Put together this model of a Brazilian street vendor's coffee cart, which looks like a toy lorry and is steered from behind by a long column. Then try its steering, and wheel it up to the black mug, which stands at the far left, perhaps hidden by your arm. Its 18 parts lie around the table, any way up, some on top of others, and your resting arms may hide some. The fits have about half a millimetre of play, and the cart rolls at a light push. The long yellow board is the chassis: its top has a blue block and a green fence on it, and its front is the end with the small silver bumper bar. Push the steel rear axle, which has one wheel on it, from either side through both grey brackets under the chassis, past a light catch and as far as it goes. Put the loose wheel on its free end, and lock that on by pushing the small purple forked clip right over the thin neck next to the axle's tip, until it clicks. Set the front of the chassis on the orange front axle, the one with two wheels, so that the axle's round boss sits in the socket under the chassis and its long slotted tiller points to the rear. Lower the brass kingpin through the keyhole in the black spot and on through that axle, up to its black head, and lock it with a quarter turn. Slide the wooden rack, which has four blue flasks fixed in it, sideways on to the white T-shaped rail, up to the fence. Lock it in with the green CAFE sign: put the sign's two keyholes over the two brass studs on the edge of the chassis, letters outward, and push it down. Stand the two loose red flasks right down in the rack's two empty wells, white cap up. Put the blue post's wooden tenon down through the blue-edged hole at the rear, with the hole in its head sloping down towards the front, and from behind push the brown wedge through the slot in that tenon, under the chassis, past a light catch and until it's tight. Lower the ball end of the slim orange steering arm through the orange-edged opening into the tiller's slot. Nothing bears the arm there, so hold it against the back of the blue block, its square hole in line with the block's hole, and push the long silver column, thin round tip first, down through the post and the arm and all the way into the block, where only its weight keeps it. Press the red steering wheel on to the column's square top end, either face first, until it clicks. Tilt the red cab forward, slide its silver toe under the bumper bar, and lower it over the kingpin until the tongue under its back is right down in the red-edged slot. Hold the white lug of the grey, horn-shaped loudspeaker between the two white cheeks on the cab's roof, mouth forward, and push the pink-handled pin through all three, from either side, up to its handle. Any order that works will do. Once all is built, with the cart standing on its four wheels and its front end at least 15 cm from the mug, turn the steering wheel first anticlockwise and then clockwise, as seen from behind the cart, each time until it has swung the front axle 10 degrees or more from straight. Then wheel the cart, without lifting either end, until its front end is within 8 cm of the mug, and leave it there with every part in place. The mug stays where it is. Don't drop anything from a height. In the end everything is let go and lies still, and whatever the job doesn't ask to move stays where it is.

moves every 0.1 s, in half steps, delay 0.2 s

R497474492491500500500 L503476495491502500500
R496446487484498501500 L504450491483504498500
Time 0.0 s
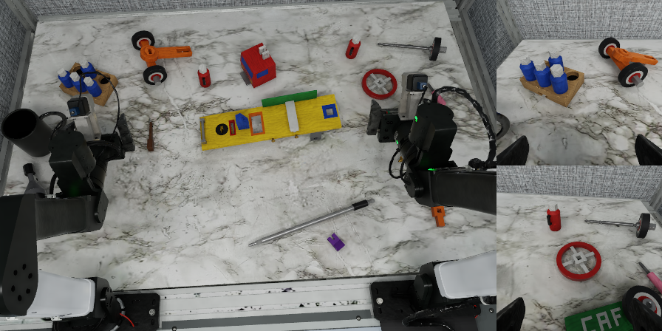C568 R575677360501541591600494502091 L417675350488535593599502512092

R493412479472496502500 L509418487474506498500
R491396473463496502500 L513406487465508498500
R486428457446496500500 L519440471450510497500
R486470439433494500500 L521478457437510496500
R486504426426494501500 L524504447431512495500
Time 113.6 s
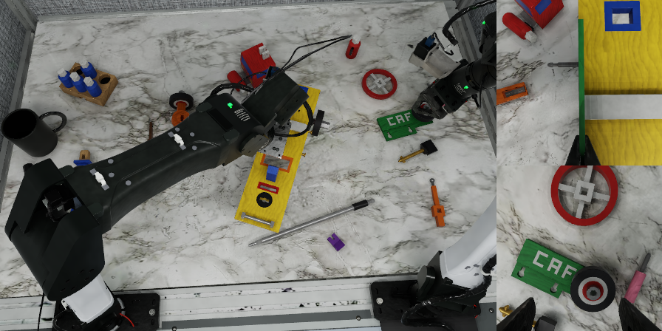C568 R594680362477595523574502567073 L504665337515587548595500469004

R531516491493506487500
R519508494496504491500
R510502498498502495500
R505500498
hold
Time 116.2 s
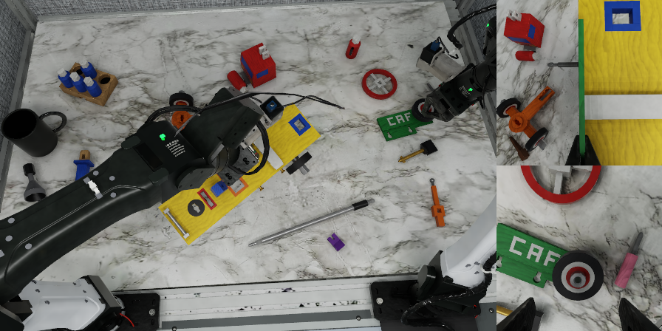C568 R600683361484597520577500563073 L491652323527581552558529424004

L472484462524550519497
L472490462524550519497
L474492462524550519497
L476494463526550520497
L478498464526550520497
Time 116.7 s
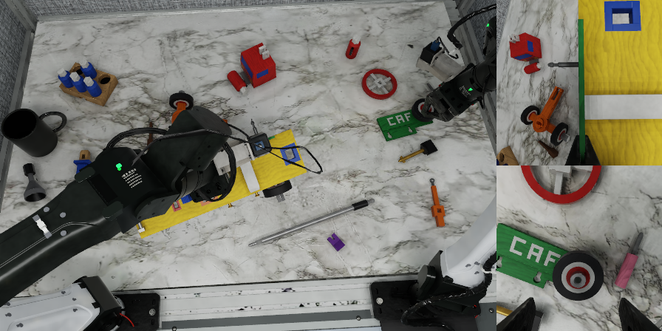C568 R600683361484597520577500563073 L484650315534578553529545416004

L479502465528550521497
L481506466528548521497
L481510466528548521497
L483516467529548519497
L487518469527546518497
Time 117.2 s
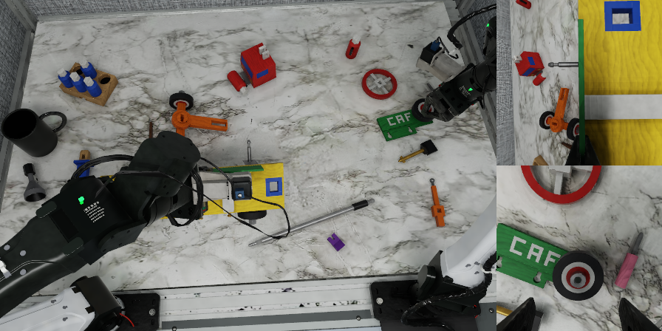C568 R600683361484597520577500563073 L478650308539574555498560420004

L495514479521536512497
L500514487517528511497
L504514493513522506497
L504518493511518505497
L504516491509516504497
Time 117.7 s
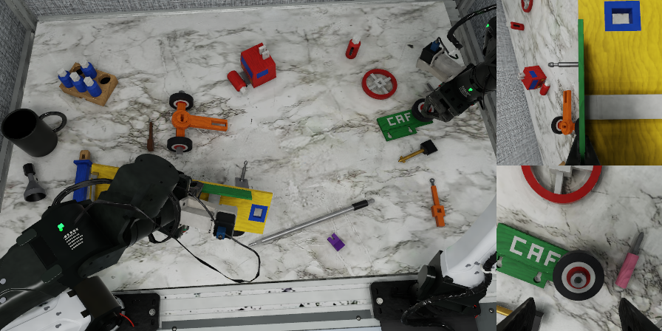C568 R600683361484597520577500563073 L475654304543572555476568431004

L504514493508514502497
L504514493508514502497
L504514491508514502497
L505510494506510501497
L506506496504508497497
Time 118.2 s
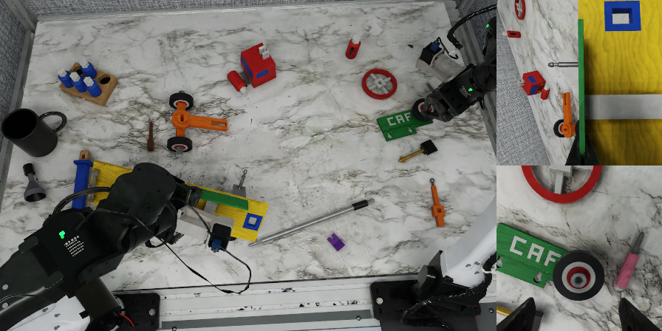C568 R600683361484597520577500563073 L474658303544571555468569435004

L508502497504506497497
L508500497502504496497
L508500497
L506500496
L506500496
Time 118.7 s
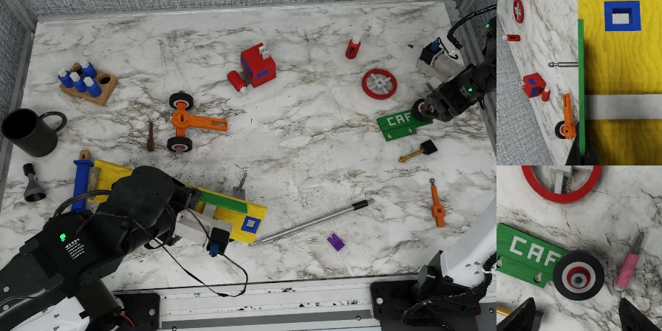C568 R600683361484597520577500563073 L474658302544571555466570437004

L504500497
hold
hold
hold
hold
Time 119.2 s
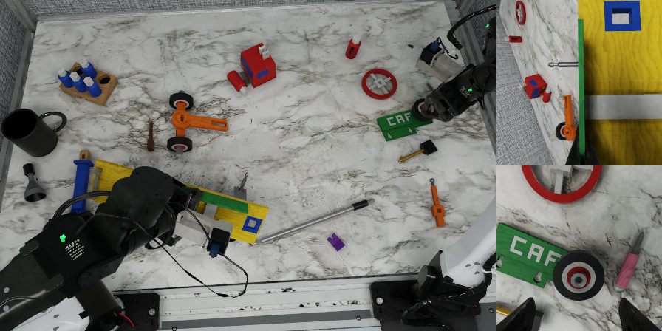C568 R600683361484597520577500563073 L475658302545570555467571437004

hold
R497516505500496500500
R494530508
R494532508
R493538510
R493540510
R493538510
R492536507497496501500
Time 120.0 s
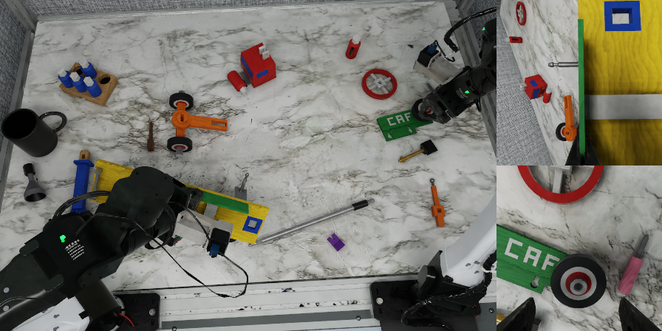C568 R600687362484597520577500564073 L475658302546570555467571437004

R495528506
R495526506
R494528504
R494532504
R492532503
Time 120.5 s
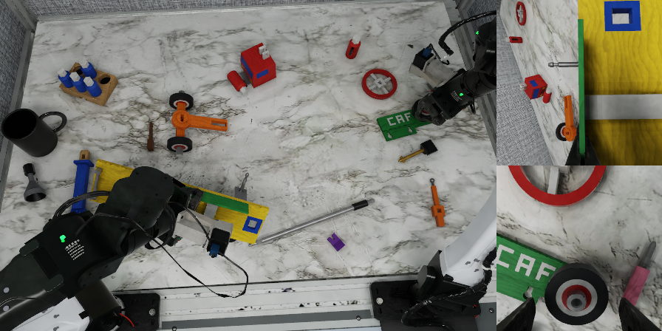C568 R599690363484597520577500564073 L475658302546570555467571437004

R494526504
R495520502
R495516502
R496516500
R494516499
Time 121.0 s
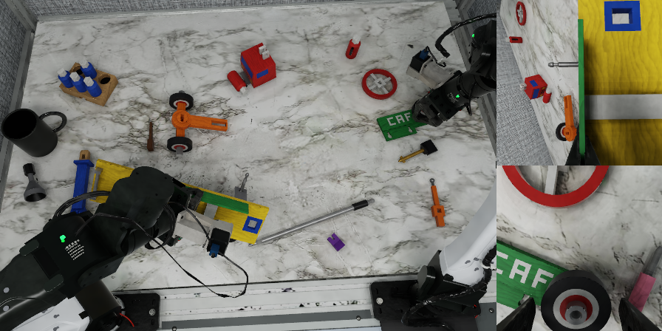C568 R599692364484597520576500565073 L475658302546570555467571437004

R495516497
R495514497
R498508499
hold
hold
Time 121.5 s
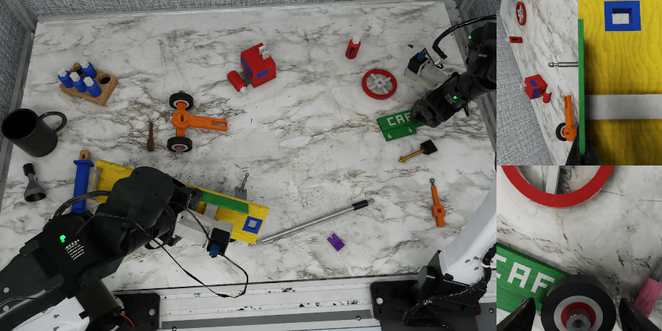C568 R598694363483597518576501565073 L475658302546570555467571437004

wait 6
R501498503
hold
hold
R499498502501500498460
R499498502500500500460
R500498500500500500460
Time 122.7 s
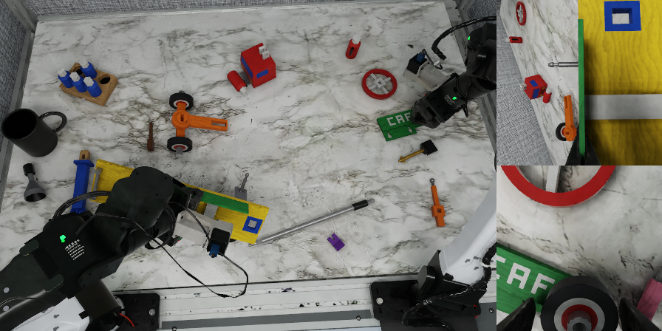C568 R598695363483597518576501565055 L475658302546570555467571437004

R502498501500500500460
R501498503503500499460
hold
hold
hold
hold
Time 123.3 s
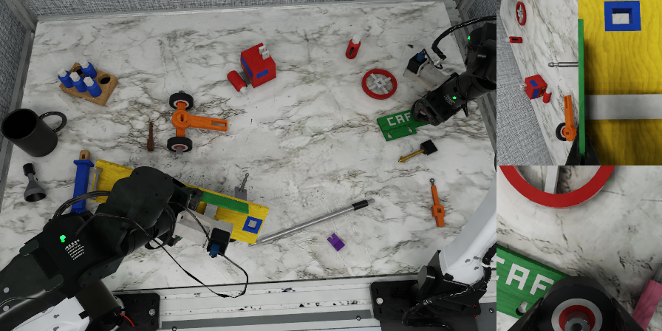C568 R598694364483597519576501565055 L475658302546570555467571437004

hold
hold
R500500496
R500500496
R500500496
R499498497
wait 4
R500472500 L521484512504506506497
R500448500 L542466523506512510497
R491430500501500503490 L564452537509518513497
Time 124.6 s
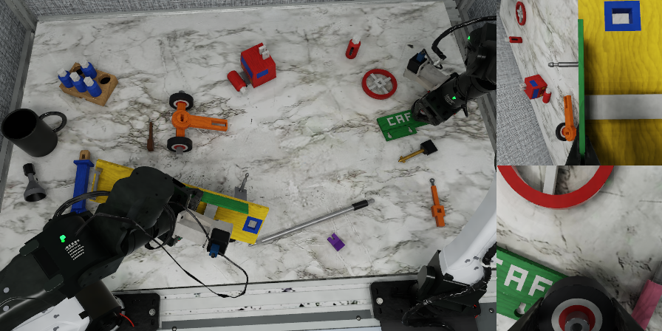C568 R598695364483597519576500565055 L475658302546570555466570437004

R482414505504498504490 L578438545513520513497
R476414504505498507490 L573440545516518512497
R451426491502498514490 L578452545516518512497
R431438481498498521490 L579468544515518514497
R418446477496498527490 L581480545514520516497
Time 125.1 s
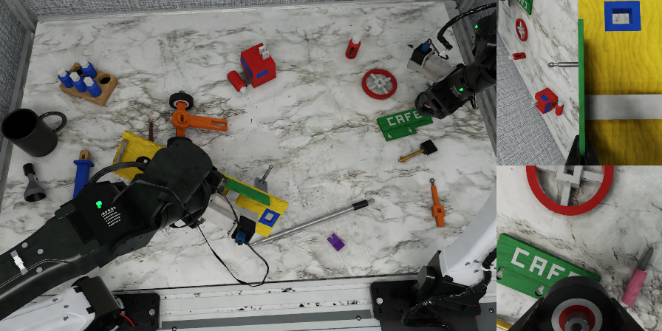C568 R595684363481596520575501566055 L488652309544574551451567445004

R411450473494498530490 L576496540513518515497
R411456469490500533490 L571510537512516513497
R410460464488500532490 L564520534513514511497
R410464457486500533490 L545512527510508507497
R408464452483500534490 L528494521511504501497
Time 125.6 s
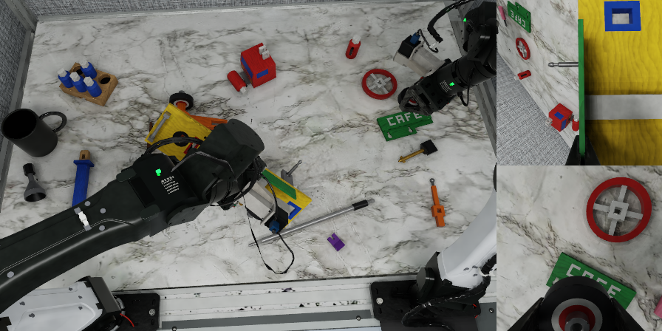C568 R580676359466593516572515568055 L502657314541578547437562453004

R408464452483500534490 L518476518511500496497
R410462451483500534490 L515476514509500496497
R411462449480500535490 L512478513508500497497
R412462447480500535490 L513478511506500496497
R413462446479500534490 L511482510506500496497
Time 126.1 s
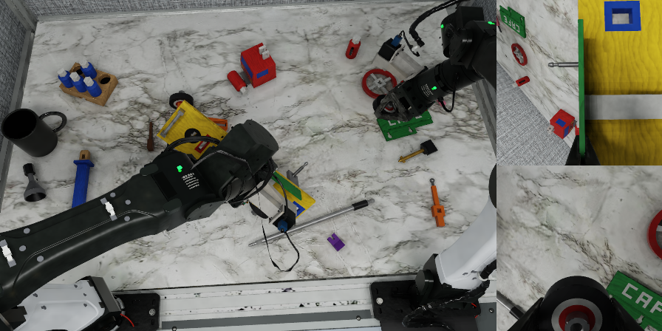C568 R563672350450586507566533567055 L504658315541578548435561455004

R415462442476500535490 L507490508
R417462443476500535490 L503500504
R418464439474500534490
R419464438473500531490
R425464440474500530490
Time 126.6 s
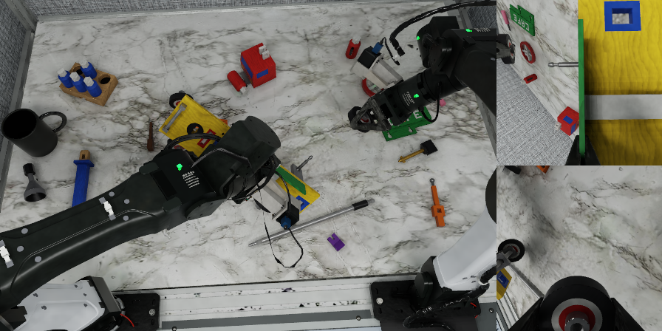C568 R549668341437577497559551563055 L505656317542576550436564457004

R444468456479500523490
R453476463481500520490
R461482467483500516490
R461488465484500514490
R465486471487498513490
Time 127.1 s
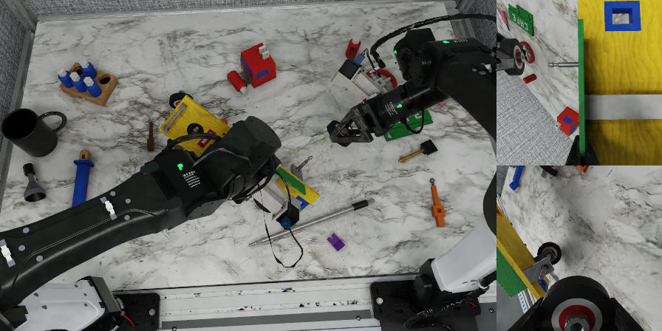C568 R537665331428567485550566556055 L505656317542576550436564457004

R470484480491500513490
R475484488494500513490
R478488487495500511490
R477488488495500511490
R477486488495500511490
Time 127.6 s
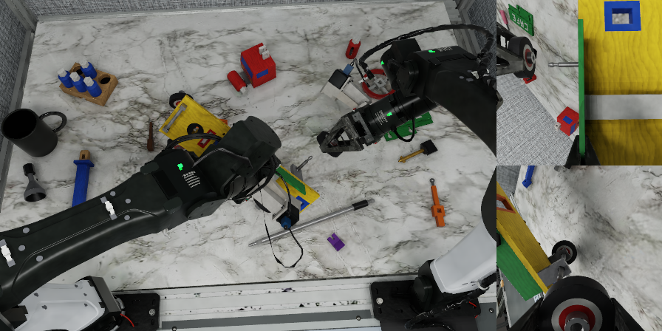C568 R533666327425564480547571552055 L505656317542576550436564457004

R479486489496500509490
R485486495498500508490
R488486496498500508490
R491486500501500507490
R493486501499500506490
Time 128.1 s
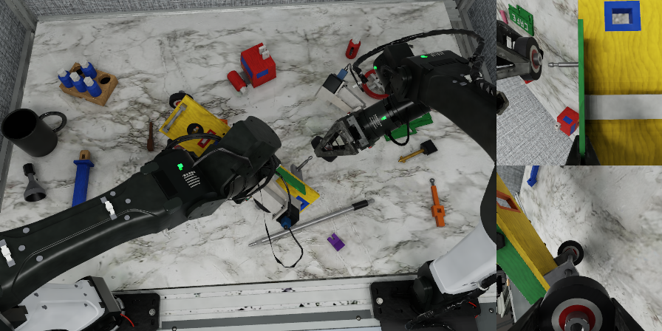C568 R530666325424561478545574551055 L505656317542576550436564457004

R494486499499500506490
R494486499499500506490
R494488499
R496490500
R497492501
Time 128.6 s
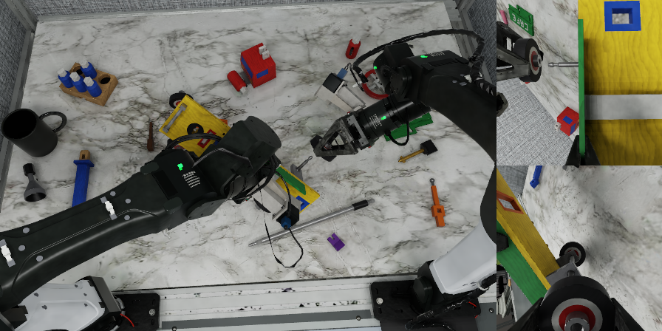C568 R530665325423560478544575550055 L505656317542576550436564457004

R498494499
R500494500
R499496502
R501498503
R500498504
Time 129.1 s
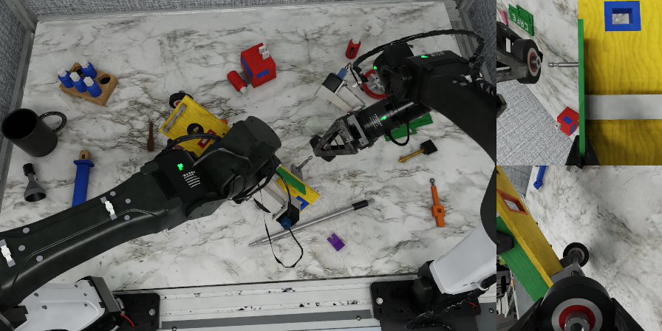C568 R529664324422559478543575550055 L505656317542576550436564457004

hold
hold
hold
hold
hold
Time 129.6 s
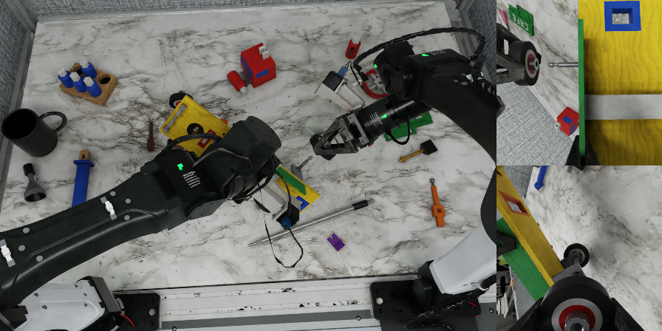C568 R529664325422559478543575551055 L505656317542576550436564457004

L500504500
L500508500
L500512500
L498518499
L496524498
L496530496
L494532495
L492530494497500505497
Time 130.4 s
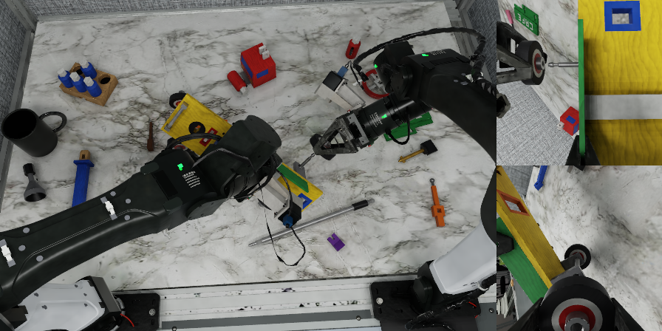C568 R529664325422559478543575551055 L506656317544574551437566458004

L492524494
L492522494
L491522496
L491522496
L491520496
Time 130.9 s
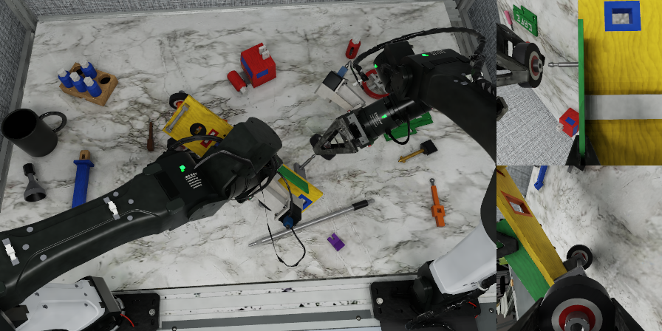C568 R529664325422559478543575551055 L506657317544574551437565458004

L495512497
L498506499
L500502500
hold
hold
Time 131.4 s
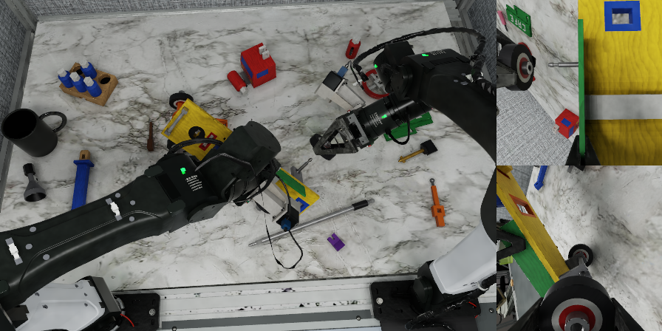C568 R529664325422559478542575551055 L505659317542576550436564457004

hold
hold
R503506504
R506510505
R507512508497500501490
R506512505
R504508504
R504502502
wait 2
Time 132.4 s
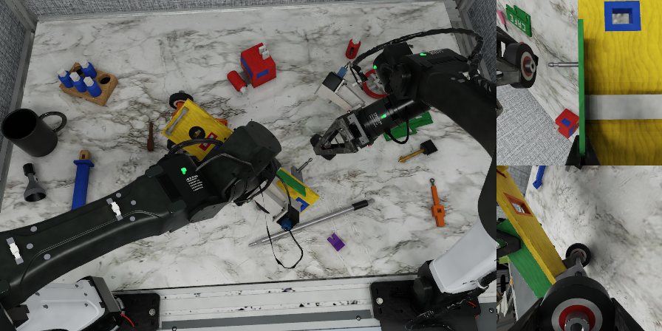C568 R530665325422559477542575551055 L505659317542576550436564457004

R498508499
R495512497
R492516494
R488518492
R488522487
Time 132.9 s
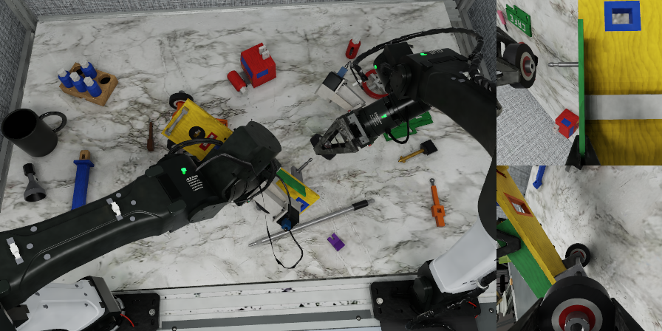C568 R530665326422559478542575551055 L505659317542576550436564457004

R485520486
R487516489
R490510493
R494506495
R495504493
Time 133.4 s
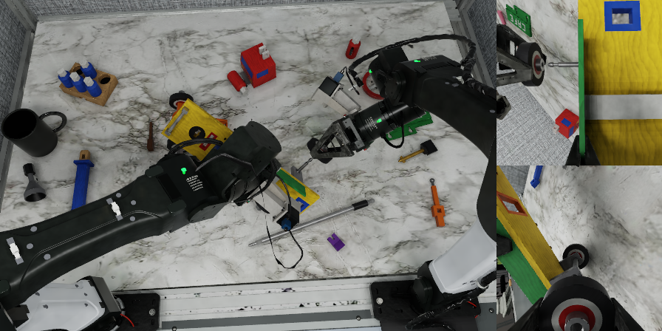C568 R529668325422559477542575551055 L505659317542576550436564457004

R496504491
R496504491
R496502491
R496498496
R496496498
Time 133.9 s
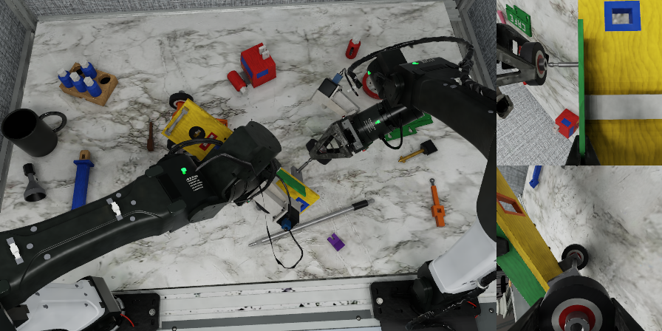C568 R528669324423559477543576549055 L505659317542576550436564457004

R498494499
R500492500
R500494500
R500496500
hold
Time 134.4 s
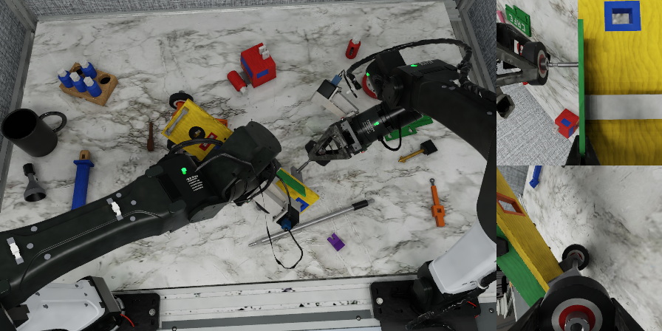C568 R528669324422559477543576550055 L505659317542576550436564457004

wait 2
R498500499
R496502498
R495504497
R495504497
R495506497
R495506497
R493506496
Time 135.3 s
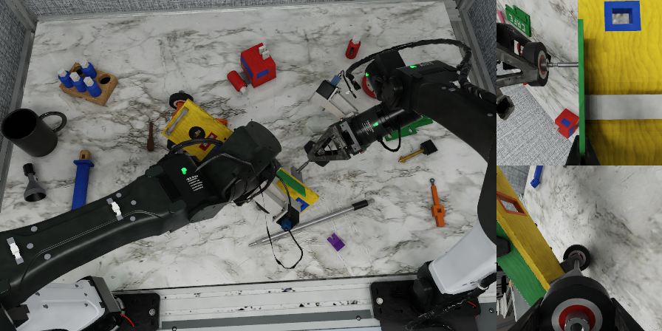C568 R527669324422558477542576550055 L505659317542576550436564457004

R493506496
R495506497
R494506499
R496504500
R496504500
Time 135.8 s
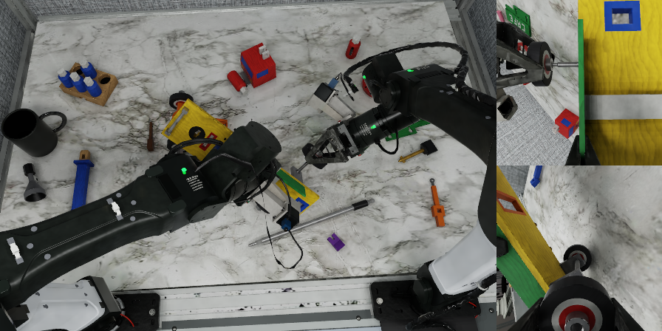C568 R526670323422558477542576550055 L505659317542576550436564457004

hold
hold
hold
R495504497
R491508496
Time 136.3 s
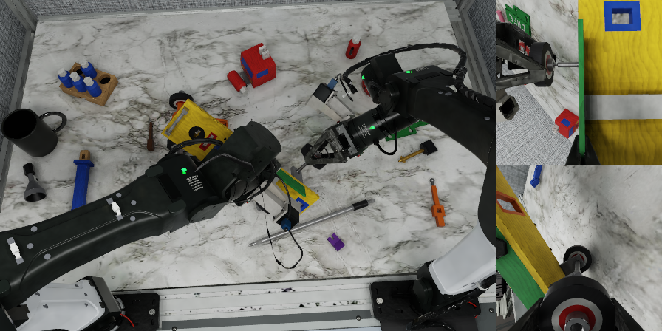C568 R526670323422558477542576550055 L505659317542576550436564457004

R489512495
R489512495
R490510497
R490510497
R490510497
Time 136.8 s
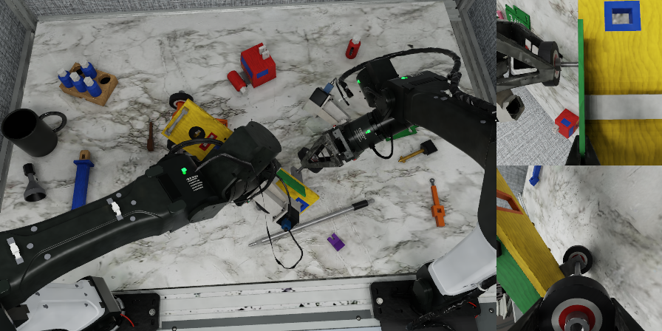C568 R524672321422558477542576550055 L505659317542576550436564457004

R492508498
R492508498
R490510497
R492510498
R490510497
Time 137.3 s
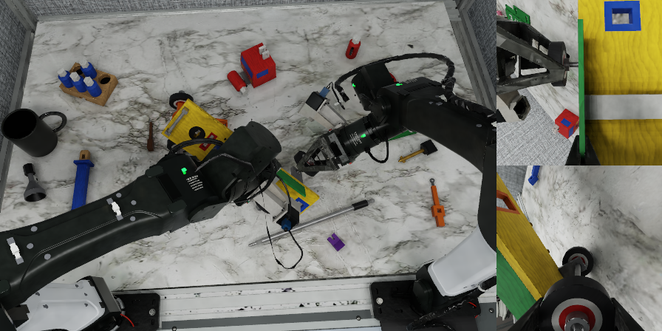C568 R522673320422558477542576550055 L505659317542576550436564457004

R490512497
R492510498
R490510497
R490512497
R491512496
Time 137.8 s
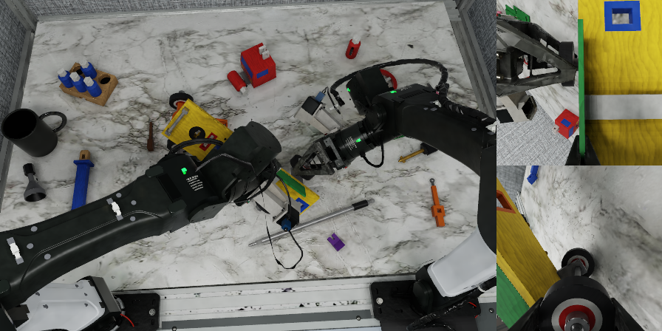C568 R521675319422558477542576550055 L505659317542576550436564457004

R488516492
R486520488
R485520486
R500500500500500500490
R500500500
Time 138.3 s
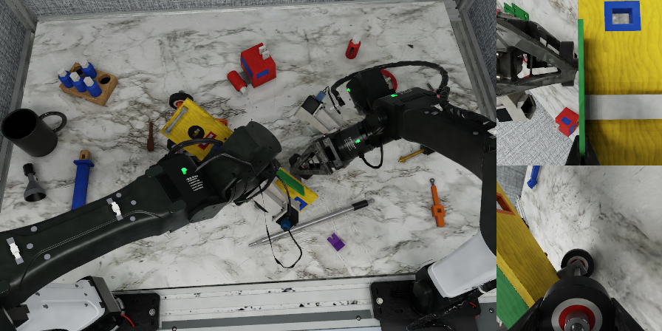C568 R520675320421558480542576550055 L505659317541576551435563458004

hold
hold
R499500502502500501516
R499500502502500501516
R499500502502500501515
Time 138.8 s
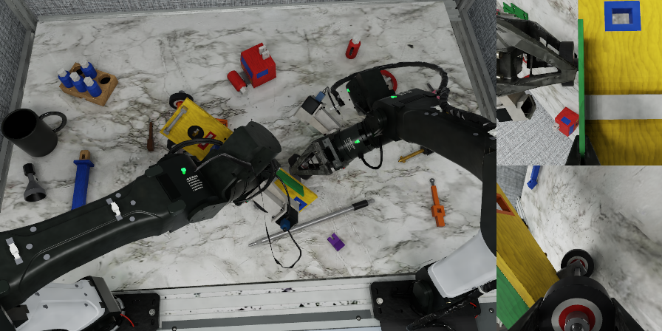C568 R520675319421558480543576549056 L505659317541576551435563458004

hold
L498498504
L497498505
R521486506 L497498505
R542472510 L498498504
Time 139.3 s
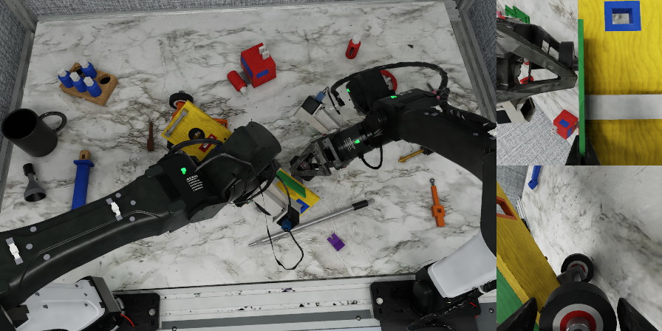C568 R520675319421557480542576549070 L505659316542576549437564456004

R555448512 L500498504
R561430512 L498498504
R547414495503498499500
R536410478501498498500
R524418470
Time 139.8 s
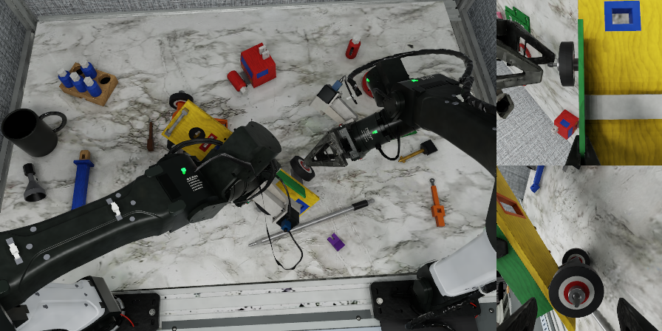C568 R528667323420558483543574551070 L505659316542576549436563457004

R523422462497502496500
R525424459496504494500
R528422453496504491500
R523440467497502492500
R524448461495502488500
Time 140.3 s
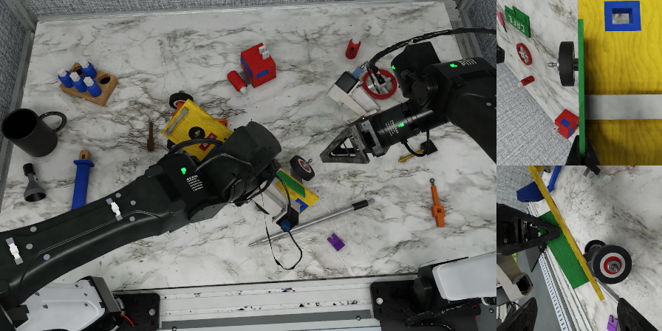C568 R531652317420558484542573553070 L505659316542576550436563457004

R527454451494502486500
R531444442495504484500
R528454453496504485500
R526450457508504484500
R527450460519504480500
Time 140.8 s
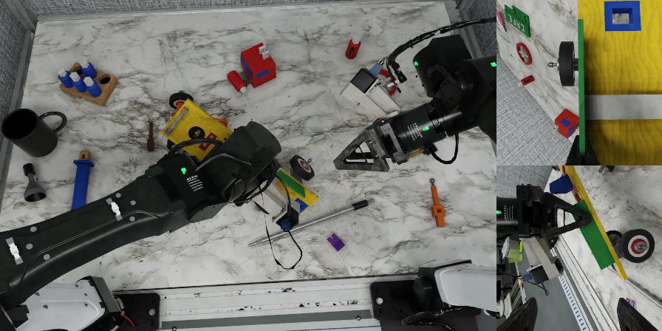C568 R534637307421560486544571555070 L505659316542576550436563457004

R523462471518504482500
R524456465528504480500
R525458459531506478500
R532464444533510470468
R538470436537514467468
